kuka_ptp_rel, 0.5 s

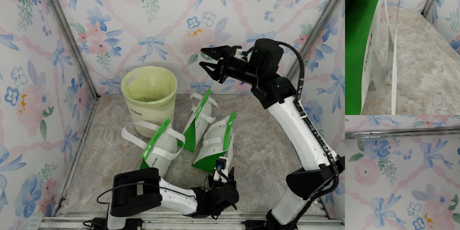R joints 27 100 121 -23 -30 91, 408 -13 528, 56 83 -3, -5 0 -100, 46. L joints -82 107 55 30 -52 -36, 191 -136 158, 85 -47 -24, -39 -86 32, 28. Camera -143 84 899, 64 1 -77, 1 -100 0

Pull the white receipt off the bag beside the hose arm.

L: PTP_REL {A1 1.71, A2 0.59, A3 0.60, A4 0.29, A5 1.71, A6 0.41}
L: GRIP(23.9)
